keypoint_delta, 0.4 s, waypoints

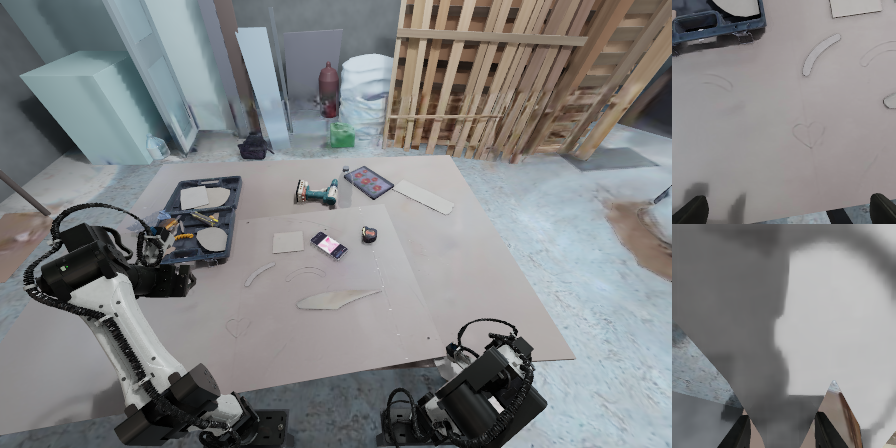R 402 869 143, 5 99 -10, 85 1 52, 38. L -389 537 308, 0 88 48, 100 0 -1, 94. Camera 872, 0 74 68, 100 0 0

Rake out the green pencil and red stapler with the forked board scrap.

R494502542547500519474499488 L500500500
